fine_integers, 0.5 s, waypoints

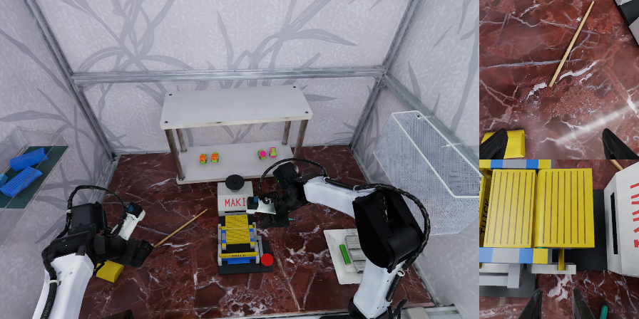R 309 -79 79, 0 56 -83, 100 1 0, 25. L 223 304 142, 47 -22 -86, -40 -91 1, 87. Camera -116 22 828, 70 -4 -72, -6 -100 0
30918,-7922,7890,-18766,-18895,-5719,2522,22301,30426,14233,28538,-5974,7892,8748

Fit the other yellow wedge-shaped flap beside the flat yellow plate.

30916,-7919,7889,-18765,-18896,-5718,2630,16406,44201,4892,27377,-4762,11183,8810
